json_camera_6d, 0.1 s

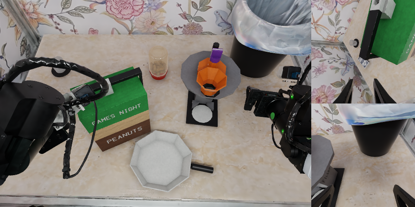R 325 -34 653, 4 -54 84, 99 11 2, 95. L -221 11 473, -12 -32 94, 50 80 34, 34. Camera 710, -2 -51 -86
{"right": {"position": [0.325, -0.034, 0.653], "rotation": [0.107, -0.831, -0.545, 0.993, 0.112, 0.024], "gripper": 0.095}, "left": {"position": [-0.221, 0.011, 0.473], "rotation": [0.859, -0.508, -0.061, 0.497, 0.799, 0.338], "gripper": 0.034}}

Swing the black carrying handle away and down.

{"right": {"position": [0.325, -0.034, 0.653], "rotation": [0.107, -0.831, -0.546, 0.993, 0.112, 0.024], "gripper": 0.095}, "left": {"position": [-0.192, -0.002, 0.467], "rotation": [0.922, -0.370, -0.110, 0.374, 0.783, 0.497], "gripper": 0.034}}
